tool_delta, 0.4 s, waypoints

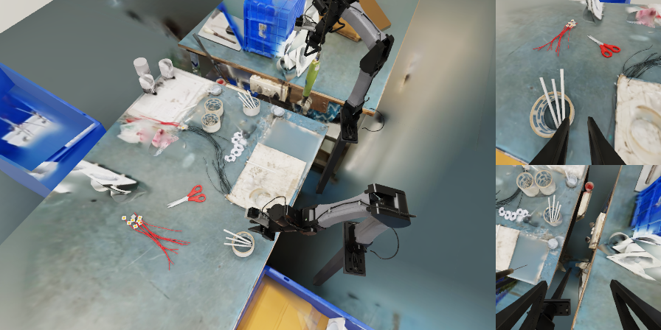R 267 856 1151, -45 89 6, 17 2 98, 92. L 18 1063 388, -78 60 16, 20 0 98, 27. Camera 1161, 0 85 52, 100 0 0

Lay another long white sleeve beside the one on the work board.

R500500500 L529478488495519502501
